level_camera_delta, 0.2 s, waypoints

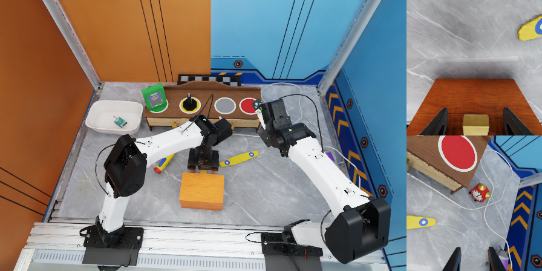R 236 692 473, 22 72 65, 79 -52 32, 31. L -13 817 368, -2 100 -10, 100 1 -9, 63. Camera 905, -1 84 54, 100 2 0

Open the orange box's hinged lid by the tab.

R500500500500500500499 L500500500500500500494
